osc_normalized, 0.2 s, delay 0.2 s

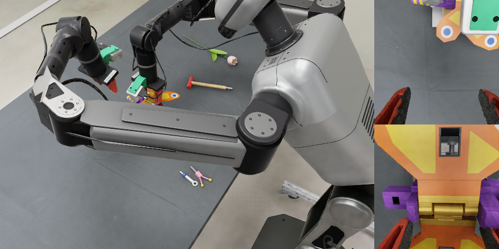R 434 -13 144, -3 3 -100, 100 -8 -3, 53. L 488 129 276, 0 -27 -96, -100 8 -3, 53. Camera -115 694 983, 34 -58 -74, -86 -50 0

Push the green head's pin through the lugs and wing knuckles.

[0.001, 0.001, 0.058, 0.000, 0.000, 0.000, -0.11, 0.000, 0.000, 0.000, 0.000, 0.000, 0.000, -0.11]
